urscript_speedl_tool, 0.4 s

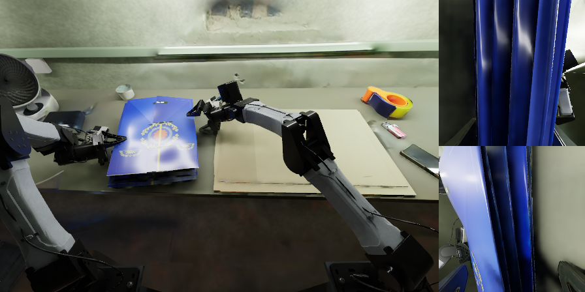R -119 504 577, -90 42 13, 42 91 1, 91. L -368 498 455, 86 25 45, 25 -97 8, 63. Camera 554, -3 75 66, 100 5 0

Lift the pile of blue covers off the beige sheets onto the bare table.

speedl(in_tool([0.019, -0.041, -0.106, -0.01, 0.01, -0.01]), a=5) # right
rq_move(1) # right
speedl(in_tool([0.002, 0.019, -0.001, 0.12, 0.01, -0.03]), a=5) # left
rq_move(7) # left
